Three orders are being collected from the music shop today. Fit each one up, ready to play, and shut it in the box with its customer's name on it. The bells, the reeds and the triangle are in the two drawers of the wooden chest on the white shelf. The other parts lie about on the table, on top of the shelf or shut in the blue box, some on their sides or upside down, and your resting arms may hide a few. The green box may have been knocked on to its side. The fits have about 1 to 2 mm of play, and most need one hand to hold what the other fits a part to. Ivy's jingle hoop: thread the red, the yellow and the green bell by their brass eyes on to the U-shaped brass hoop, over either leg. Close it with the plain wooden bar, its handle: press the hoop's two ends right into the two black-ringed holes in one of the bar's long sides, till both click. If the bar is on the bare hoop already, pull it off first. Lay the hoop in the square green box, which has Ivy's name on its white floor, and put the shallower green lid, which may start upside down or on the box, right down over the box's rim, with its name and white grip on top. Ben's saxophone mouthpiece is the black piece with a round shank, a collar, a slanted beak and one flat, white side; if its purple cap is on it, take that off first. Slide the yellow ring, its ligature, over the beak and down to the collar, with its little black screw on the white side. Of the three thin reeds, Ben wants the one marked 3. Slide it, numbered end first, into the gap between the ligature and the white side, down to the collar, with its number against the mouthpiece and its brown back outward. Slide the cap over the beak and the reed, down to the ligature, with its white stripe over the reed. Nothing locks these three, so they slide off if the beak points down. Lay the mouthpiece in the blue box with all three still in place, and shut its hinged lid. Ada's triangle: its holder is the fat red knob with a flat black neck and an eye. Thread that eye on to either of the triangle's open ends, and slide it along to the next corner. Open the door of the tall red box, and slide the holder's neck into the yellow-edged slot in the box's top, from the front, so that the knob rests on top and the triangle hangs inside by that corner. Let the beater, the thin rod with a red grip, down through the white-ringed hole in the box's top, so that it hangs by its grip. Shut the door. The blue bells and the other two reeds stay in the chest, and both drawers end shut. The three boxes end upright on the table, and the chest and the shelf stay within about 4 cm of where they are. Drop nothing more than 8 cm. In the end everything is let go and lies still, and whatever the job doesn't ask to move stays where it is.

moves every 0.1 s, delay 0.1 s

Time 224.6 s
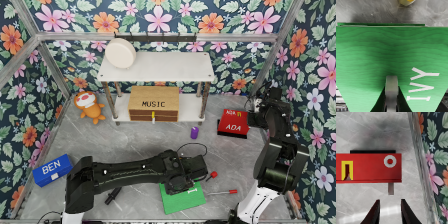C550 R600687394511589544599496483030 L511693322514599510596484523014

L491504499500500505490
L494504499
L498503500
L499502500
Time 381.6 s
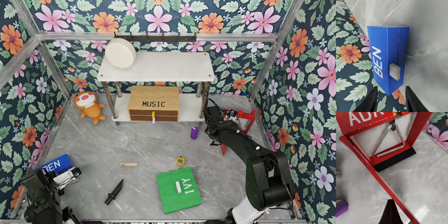C550 R568695383545576548577495437000 L378702331455567559539574445042

R531491517504471499500
R528492523504471499500
R525493526504472499500
R512493522505478499500
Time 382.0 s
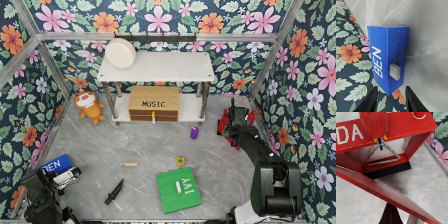C550 R582694386533577555589495454000 L378702331455567559539574445042

R508494526505481500500
R507490529506483500500
R510487531506485500500
R511486529507489500500
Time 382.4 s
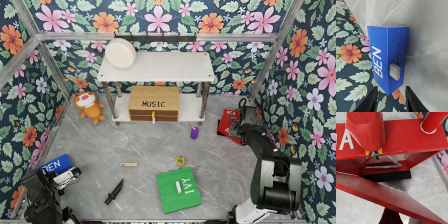C550 R587697390524578558595495468000 L378702331455567559539574445042

R507486526507491500500
R504487523507493500500
R504487521507494500500
R502487517506495500500
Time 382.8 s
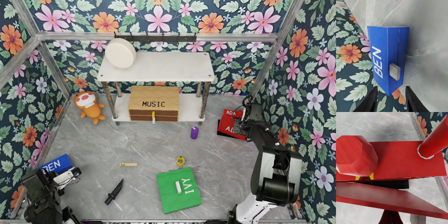C550 R591696395520578559596495474000 L378702331455567559539574445042

R503487517506496500500
R503486517506497500500
R505487517506498500500
R505488516506499500500
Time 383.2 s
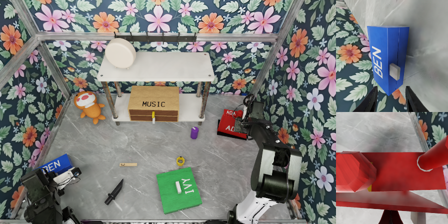C550 R592696397519578560597495476000 L378702331455567559539574445042

R503489513506499500500
R501489511506498500500
R500488510506498500500
R500488510506498501500
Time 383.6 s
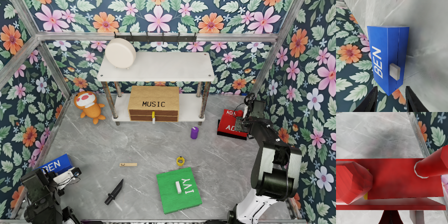C550 R593696398519578560597495476000 L378702331455567559539574445042

R500488510506499501500
R500488510506499500500
R500488510506499500500
R500490509505499500500
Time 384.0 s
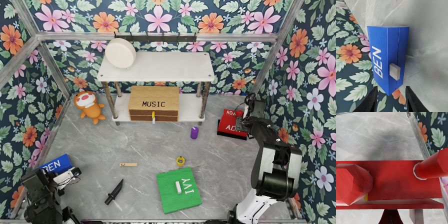C550 R593695399518577561597495476000 L378702331455567559539574445042

R500492506504499500500
R500493505503499500500
R500493505
R500494505
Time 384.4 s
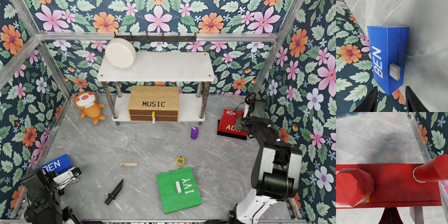C550 R593695399518576562597496477000 L378702331455567559539574445042

R500494505
R500495504
R500496503
R500497503
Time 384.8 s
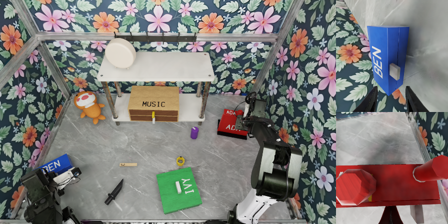C550 R593694400517576563597497477000 L378702331455567559539574445042

R500497502
R500498501
hold
hold
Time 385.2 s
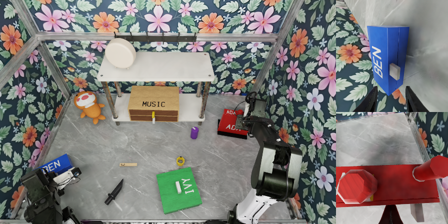C550 R593694401517575564597497477000 L378702331455567559539574445042

hold
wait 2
R497500492500500500534 L494498509503500503500
R494500483500499500534 L487497518506500506500
R484501472499494500522 L486500520506500505500
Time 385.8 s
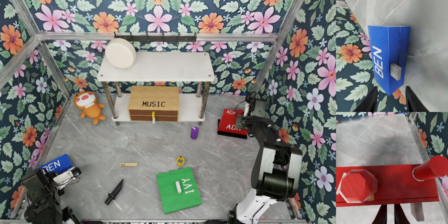C550 R593693401518574565597497477022 L377702331454566559538575446042

R474504461496490500500 L487500520506500504500
R475513461492490501500 L490495516506500504500
R467517464490485501500 L493500513504500502500
R458520466488480501500 L495508509501499500500
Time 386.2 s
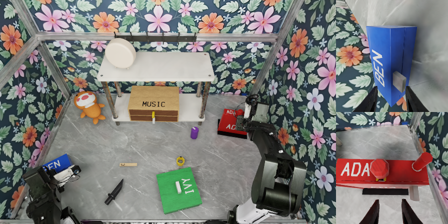C550 R589686397515568572599495484032 L374705335453565560536576446042

R462524468486483502500 L497510506
R460521466486481501500 L499505503495499495500
R459520464486480501500 L499497502493499493500
R466522466486484501500 L499493503494499494500
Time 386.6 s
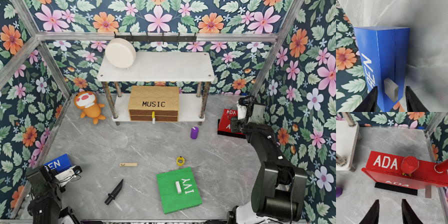C550 R579684395503568573600493502032 L374709336455569557538573443042

R462521465486482501500 L498486505493499494500
R460522463485480501500 L499484503491499492500
R467524465485484501500 L499485503492499493500
R464520465486482501500 L497482506492499493500
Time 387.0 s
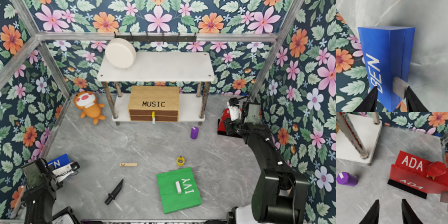C550 R567681391489569572597491523032 L373705338460576551543564437042

R462516465487481500500 L496481508492499493500
R454513464487477500500 L492477513491499492500
R452509463488475499500 L490474517491499493500
R453508464489474499500 L489477518491500493500
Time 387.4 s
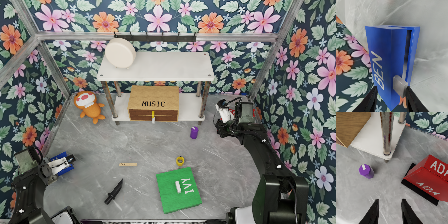C550 R557680388478570568591490540032 L370700341464583544547556432042

R454509464489474499500 L490481517491500492500
R454513462489474499500 L490485517490499492500
R455515461489474498500 L490488518490500492500
R456518460489474498500 L489491518490500492500
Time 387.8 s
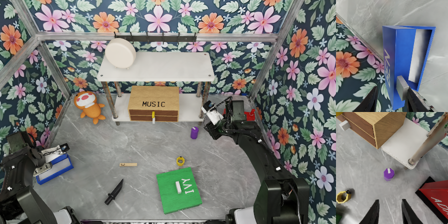C550 R542677384463570561577487562032 L365693348469588537550548427042

R457519460489474497500 L490494517490500492500
R458522459488474497500 L492496514491500493500
R459524459488474497500 L494498512491500493500
R473526465487482497500 L499500505493500495500
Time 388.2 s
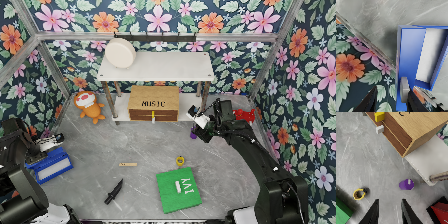C550 R527676379450570551558484580032 L360691356474592530552540424042

R474528465486482496500 L500501504493500495500
R472527463486481495500 L500502504493500494500
R477526466486484496500 L500502504493499495500
R476526463486482496500 L499503505493499495500
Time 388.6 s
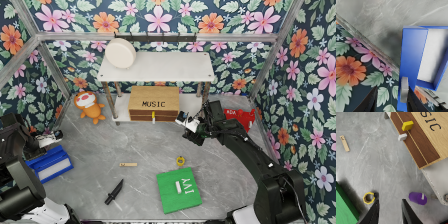C550 R516678374442571540541482590032 L358691359477594526553535423042

R474527462486481495500 L499504505492499494500
R480525466486484495500 L500503503493499495500
R476526462486482494500 L499505503493499494500
R476527461486480494500 L500505502492500494500
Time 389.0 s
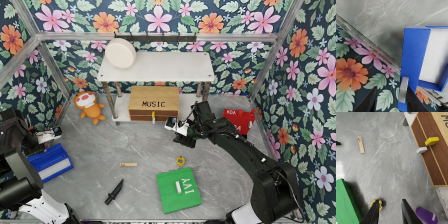C550 R506679370437572530524482595032 L356691362479595523554531421042

R483525465486484494500 L501504502493500494500
R479526461485482493500 L501504501493500494500
R479526460486480492500 L503503500492500494500
R485525463486484493500 L503502499493500494500
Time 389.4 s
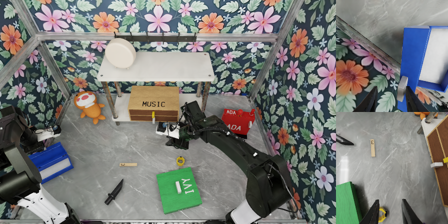C550 R496680367434573519508481598032 L354692364482596519555526420042

R483527460485482492500 L505495495494500495500
R482527458485480491500 L509488490495500496500
R475526457486476490500 L508483491496500497500
R471527452485474490500 L507480493498500498500
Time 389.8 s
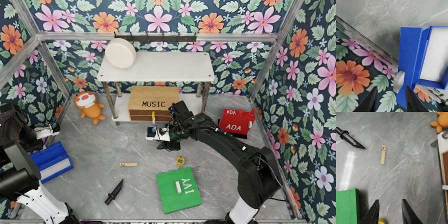C550 R485682362433574507488481597032 L353690365483597517555524420042

R475528451485474489500 L506483495
R478527452485474488500 L505487496
R480528452486473488500 L505490495
R482529452486473487500 L505493495
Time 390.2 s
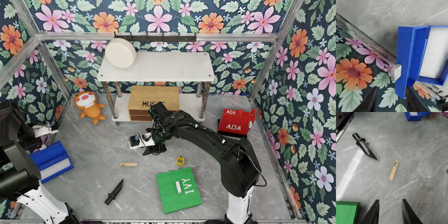C550 R470684355435576490463480591032 L353687366483597517555524420042

R484534452487473487500 L506494494
R487537453487473486500 L506494494
R500533459486481486500 L505494495
R504537459486482486500 L505494495
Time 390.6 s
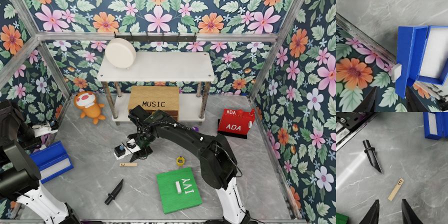C550 R456688349442577475440479577032 L353687365483597517555523420042

R505539457486481485500 L504495496
R506535462487484486500 L504497496
R504540458486482485500 L503499497
R507540458486483484500 L502498499
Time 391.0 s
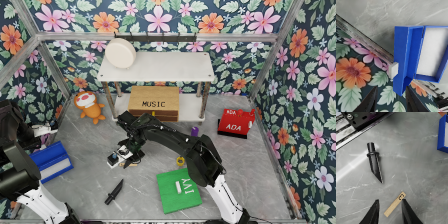C550 R449694344448579466427480566032 L354686364485598515555521420042

R507536463487485485500 L501498501
R510536464487487484500 L500498501
R513532467487490484500 L500498502
R514528470488493485500 L500498502
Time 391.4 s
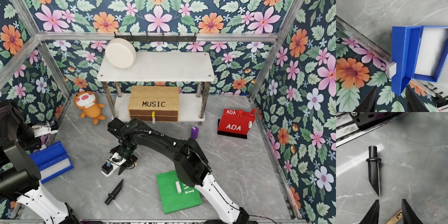C550 R442701340454579460418480554032 L355686364485598514556520419042

R517527471488495485500
R519525472488496485500
R521523475488497485500
R522524475487498484500
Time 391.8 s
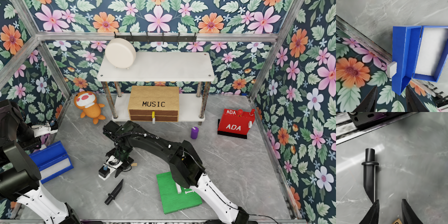C550 R438704338455579459416478550032 L354686364485598515555521419042

R523526474487499484500
R523527472487499484500
R523528471487499484500
R524529471487499483500
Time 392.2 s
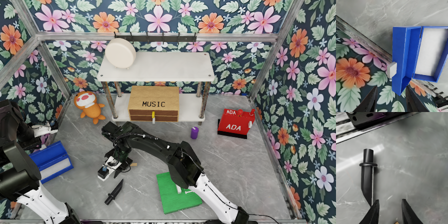C550 R437704338455579459416478549032 L355686364485598515555521419042

R526527473487500483500
R527526475486500483500
R528526476486501482500
R528525476486501482500
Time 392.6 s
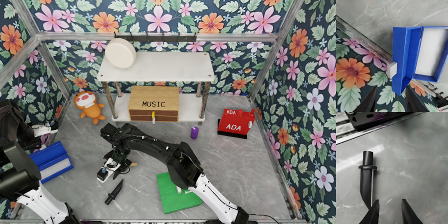C550 R436705337455579458415478548032 L355686364485598515555521419042

R528525476486501482500
R527523477487500484500
R524516481490500486500
R518506486493500490500
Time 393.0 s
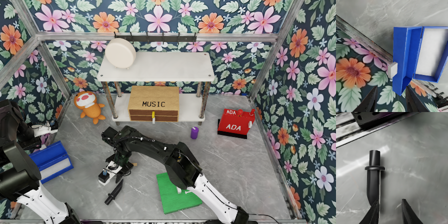C550 R439711334461580453414487550032 L355686364485598515555521419042

R512499490496500494500
R509497493497500496500
R507497496498500497500
R504496499
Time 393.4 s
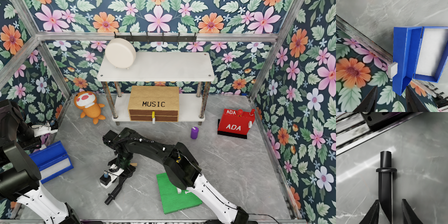C550 R443713331466580450414495550032 L355686364485598515555521420042

R501495500
R499496502
R498496502
R498496502
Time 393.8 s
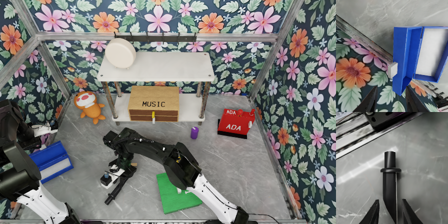C550 R444713330468580449414498550032 L355686364485598515555521420042

R498496502
R498496502
R498496502
R498496502
R498496502
R498496502
R498496502
R498496502
R499497502
R499498502
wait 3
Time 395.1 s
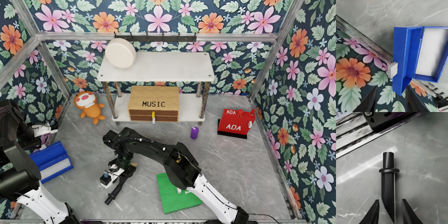C550 R443712330467579449414497550032 L355686364485598515555521420042

hold
hold
R496503498501500501515
R492507495502499503515
R492512492502500502508
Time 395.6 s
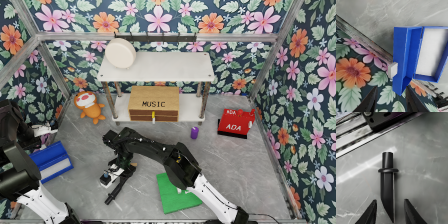C550 R442712331466579450414495550043 L355686364485598515555521420042

R493516488
R495515489
R496514491
R499515492
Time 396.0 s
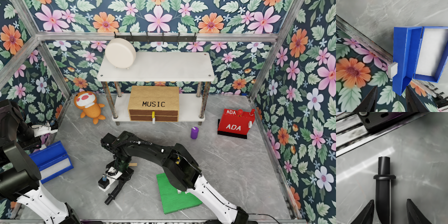C550 R440714329464579451414492550047 L355686364485598515555521420042

R501516492499501497500
R501514491499500497500
R501512491499500497500
R503514490498500496500
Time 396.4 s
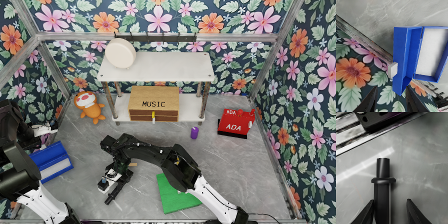C550 R439716328464579451414492550047 L355686364485598515555521420042

R505516489498500496500
R505516490498500496500
R505513491498500496500
R502508494499500497500
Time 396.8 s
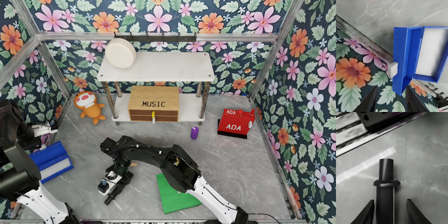C550 R440718326465579450413493550047 L355686364485598515555521420042

R503508494499500497500
R503508494499500497500
R503508494499500497500
R503508495499500497500
R503507497
R503506499
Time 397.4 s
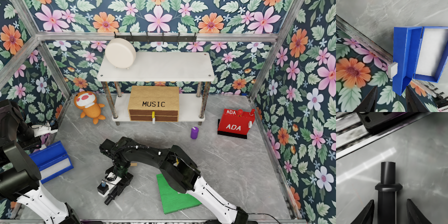C550 R440719325466579449413494549047 L355686364485598515555521420042

R503506500
R502505500
R501504501
R501504501
